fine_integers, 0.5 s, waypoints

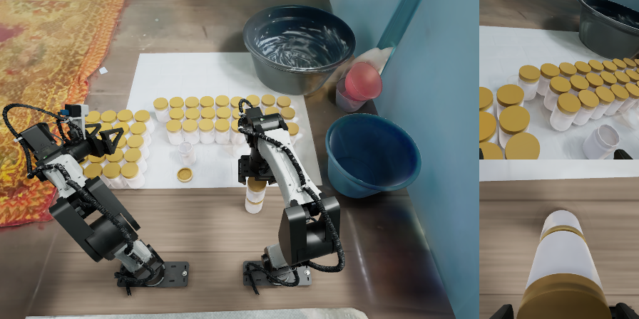R 222 -121 170, 1 0 -100, 0 -100 0, 68. L 357 316 241, 85 -45 -26, -40 -89 24, 87. Camera -182 -46 891, 55 -3 -83, -1 -100 3
22227,-12082,16981,-31403,-27,-133,6784,35675,31567,24123,21798,-2593,15706,8722

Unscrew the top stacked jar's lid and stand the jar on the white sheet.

22073,-11850,17991,-31298,247,-70,1504,35669,31559,24119,21799,-2594,15706,8846
